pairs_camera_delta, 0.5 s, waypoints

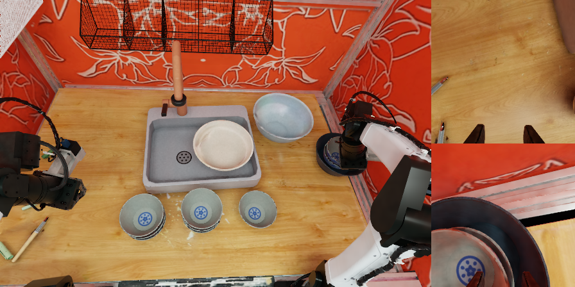R 438 63 754, 42 43 80, -16 90 -40, 32. L -351 118 584, 2 21 98, 97 21 -7, 34. Camera 717, 7 -56 -83

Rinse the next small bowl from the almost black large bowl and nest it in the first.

R: position x=-7 y=+5 z=+6 rotation rx=-0.4 ry=-0.6 rz=-0.6 grip=+1 | L: position x=+0 y=+0 z=+0 grip=-1
